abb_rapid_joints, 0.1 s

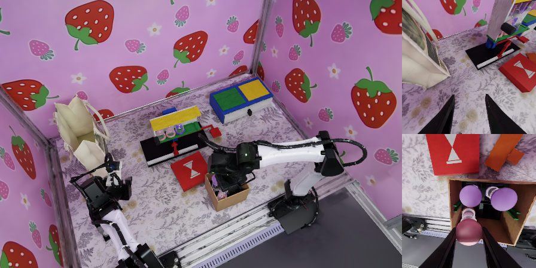R joints 64 83 72 -68 3 63, 137 -52 158, 14 15 -98, 1 -99 -16, 42. L joints 14 67 40 -18 35 30, 326 287 158, 70 -42 -57, -51 -86 0, 52. Camera -185 196 1096, 50 -24 -83, -43 -90 -1
T_ROB_R: MoveAbsJ [63.9,82.5,72.0,-67.9,3.5,63.3], vmax, fine, tool0;
T_ROB_R: g_MoveTo 42.3;
T_ROB_L: MoveAbsJ [14.3,66.6,40.2,-18.3,35.4,29.9], vmax, fine, tool0;
T_ROB_L: g_MoveTo 51.7;

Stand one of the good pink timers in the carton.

T_ROB_R: MoveAbsJ [64.7,81.3,71.0,-67.8,5.3,67.2], vmax, fine, tool0;
T_ROB_R: g_MoveTo 31.2;
T_ROB_L: g_MoveTo 51.5;
